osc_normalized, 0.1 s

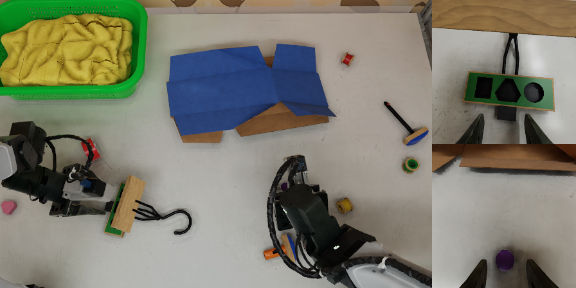R 254 -176 29, 71 13 -69, 19 -98 2, 44. L 230 217 29, -9 -68 -73, -99 15 -1, 45. Camera 14 -27 834, 40 1 -92, 0 -100 -1

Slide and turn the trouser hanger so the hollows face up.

[0.014, 0.004, -0.014, 0.000, 0.000, 0.000, 0.06, -0.003, -0.012, -0.015, 0.000, -0.002, -0.006, 0.06]
